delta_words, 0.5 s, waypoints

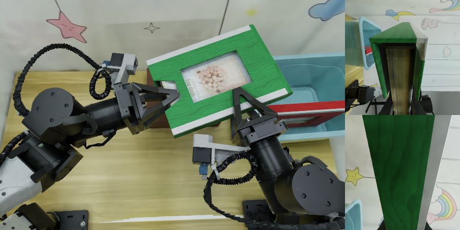R 128 391 165, -33 5 94, -11 -99 1, 26. L 11 404 169, 95 -4 30, -4 -100 2, 19. Camera 721, 3 95 32, 100 -3 0

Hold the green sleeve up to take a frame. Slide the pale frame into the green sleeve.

R left 3 up 3 cw 1 tipright 1 close 26 L right 3 up 3 away 3 tipaway 1 ccw 1 tipright 1 open 26
